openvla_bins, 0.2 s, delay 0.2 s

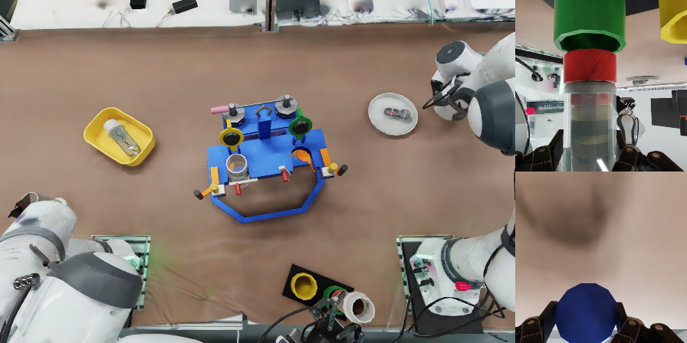R 783 -250 975, 72 23 65, 1 -94 33, 62. L 240 337 693, 70 -59 41, -70 -67 24, 52. Camera 934, -2 -33 -94

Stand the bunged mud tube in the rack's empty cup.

128 128 128 128 128 128 68 128 129 129 128 128 128 38
